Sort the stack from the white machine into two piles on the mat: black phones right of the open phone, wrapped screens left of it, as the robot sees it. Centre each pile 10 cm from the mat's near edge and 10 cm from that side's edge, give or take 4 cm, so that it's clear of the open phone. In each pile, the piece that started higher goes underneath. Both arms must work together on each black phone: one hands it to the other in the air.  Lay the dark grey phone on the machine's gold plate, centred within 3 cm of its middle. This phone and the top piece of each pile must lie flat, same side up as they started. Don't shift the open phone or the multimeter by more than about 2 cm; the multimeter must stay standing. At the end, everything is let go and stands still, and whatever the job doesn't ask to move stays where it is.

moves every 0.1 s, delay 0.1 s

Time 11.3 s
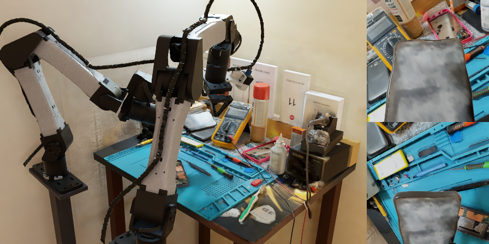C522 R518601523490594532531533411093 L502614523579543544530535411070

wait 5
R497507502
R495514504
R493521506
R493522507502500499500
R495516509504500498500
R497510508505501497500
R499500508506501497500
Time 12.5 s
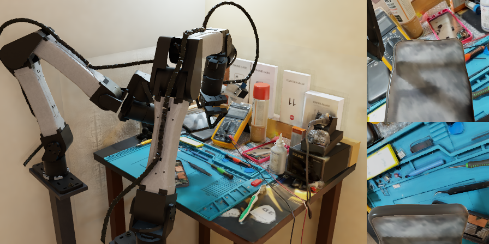C522 R515611524488595528531531410093 L502614523579543544530535411070

R500497506506501497500
R501495505505501497500
R500497503504501497500
R499498502504500497500
R499501502503500498500
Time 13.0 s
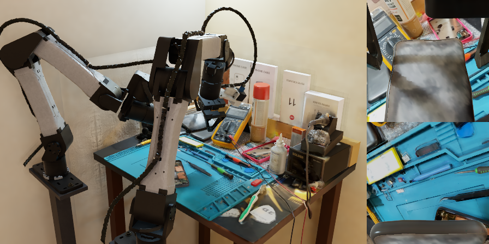C522 R514614526488595530531533411093 L502614523579543544529535411070

R500498501503500498500
R501494501504501498500
R501494500503501498500
R500494498502501498500
R500493498503500498500
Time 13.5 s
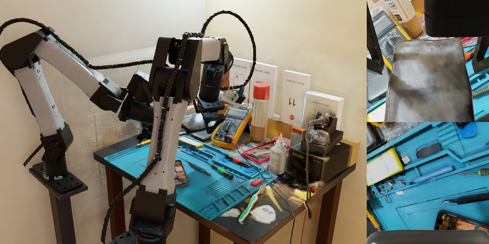C522 R514616527488594531531533411093 L502614523579544544529536411070

R500493498503500498500
R501492498503500498500
R501491500502500498500
R501495501
hold
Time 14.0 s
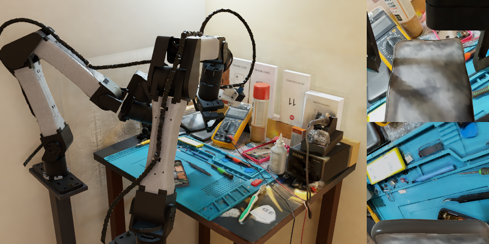C522 R514614527489594533531535412093 L502614523579544544529536411070

hold
hold
hold
hold
hold
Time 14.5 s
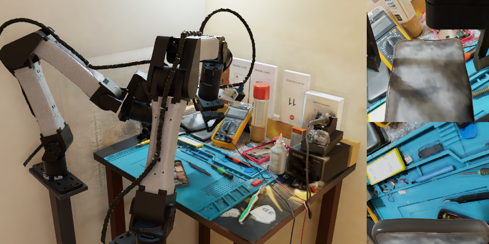C522 R514614527490594533531534411093 L502614523579544544529536411070

R500500500500500500465
R500500500500500500465
R500500500500500500482
R500500501501500500487
R500500501501500500487
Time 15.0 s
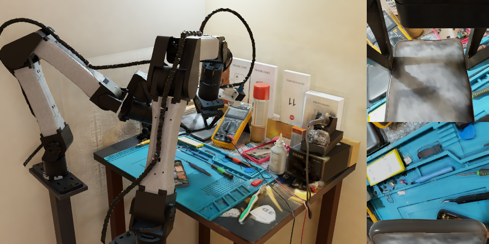C522 R514614527490594533531534411072 L502614523579544544530536411070

R500500501500500500487
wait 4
L500501499500501500524
L500501499500501500524
L500501500500500500517
hold
L498502501
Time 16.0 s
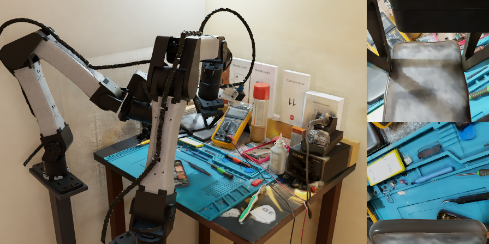C522 R514614527491594533532534411072 L502614522579543543529535411092

L498502501
L498502501
L498502501
L492495496
L486488491
L476479490499499502500
L470477495498497504500
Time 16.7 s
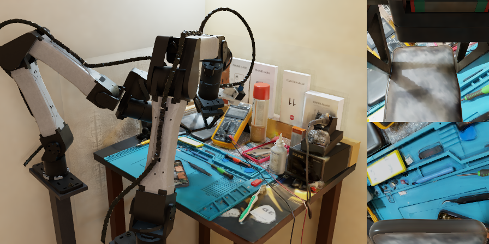C522 R514614527491594533532534411072 L501610520581541541528534410092

L474484500498495506500
R501504495499498500490 L479489516496493508500
R503507491497497500490 L482496529494492510500
R505511486496495500490 L482495538493491511500
R505517478493492499490 L483492539491492510500
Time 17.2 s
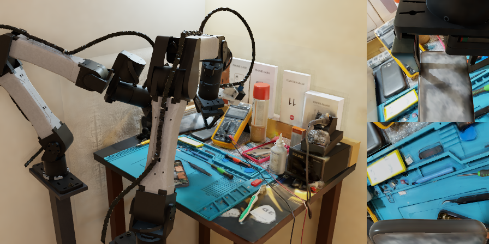C522 R514614527491594533533534412072 L494599523578543545533531411092

R506523470490490499490 L486491536490494509500
R507525465489489499490 L487493534489495509500
R507523463488488498490 L487496534488495510500
R507522463488487498490 L489499533487496511500
R507521462489486498490 L489501533487496511500
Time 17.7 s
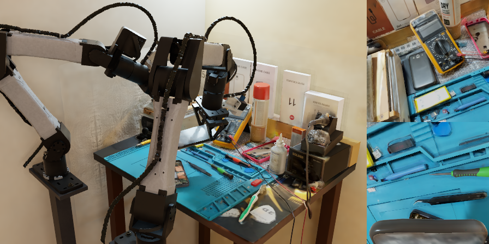C522 R516622519489597522542525413072 L489590542570551550545524414092

R507521460488485498490 L489503533486496511500
R507522459488485498490 L489504533485495510500
R507519460488485498490 L490504533485495510500
R506520458488485498490 L490505533484494510500
R506521457487485498490 L489506534483493510500
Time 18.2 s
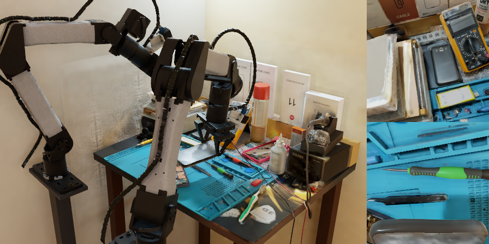C522 R519630508489599509555514418072 L485585560560562551554515417092

R506521458488486499490 L489508531483493509500
R505521465490488499490 L489510528483493509500
R504522471492490499490 L490512523484494508500
R503521477494492499490 L491512519485495507500
R503519481495494499490 L491513514486495507500
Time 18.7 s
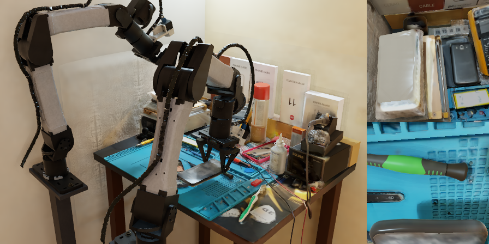C522 R521639498490599496566504425072 L483582575550572548562508422092

R503516483496495500490 L492512510488496506500
R502515485496496500490 L493512507489496505500
R501515485496497501490 L493512506490496505500
R499515486495498501490 L493512506490497504500
R499515486495498501490 L494511507491497504500
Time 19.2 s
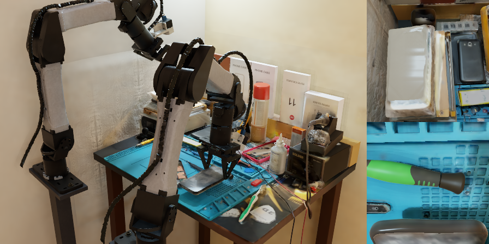C522 R522643497492600496569502428072 L482582580546577545566505425092

R499516485495499502490 L494511507491497504500
R498515485495499502490 L495511507491497504500
R498513485495499502490 L496512504492497503500
R498510485495499502490 L495513501493498503500
R497509485495499502490 L496512499493499503500
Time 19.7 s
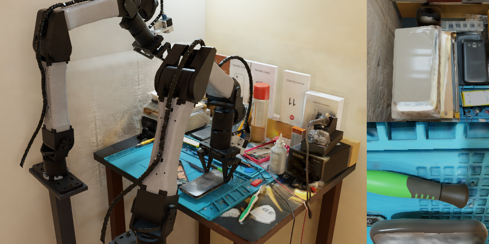C522 R522646497493600496569502428072 L481582584543579543568503426092

R497508484494499502490 L496512499494499503500
R497508484494499502490 L497511499494499503500
R497507484494499502490 L497511499494499502500
R497506486495499502490 L497510500495499502500
R498503489496499502490 L498506499497499501500
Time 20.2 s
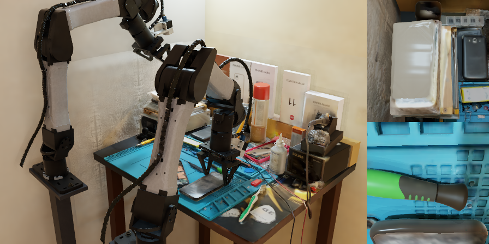C522 R522647495492600494569501428072 L480584583542581540568502427092

R498501493497499501490 L499502499
R498500496
R498500497
R499500499
hold
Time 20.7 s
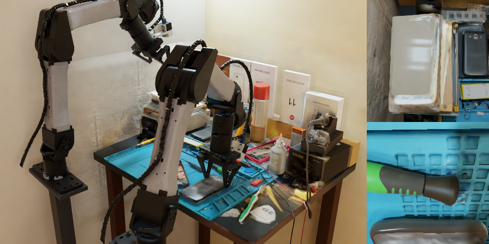C522 R522648493491599491570500429072 L480585583541583539569500427092

hold
hold
hold
R499500500500500500514 L501510505501500501500
R500500500500500500513 L502520509502500502500
R500500500500500500510 L504533514503500503500
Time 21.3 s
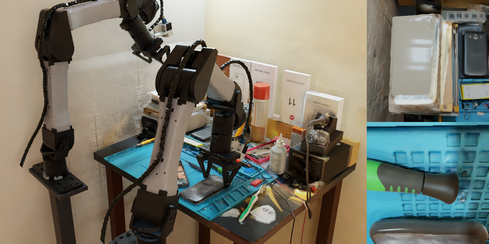C522 R522648493491599491570500429079 L480586583541583539569500427092

L505542519504500504500
R501500503 L506541522506500504500
R501492502 L507541525507500503500
R501484502 L507541526507500503500
R501478502 L506537525507500502500
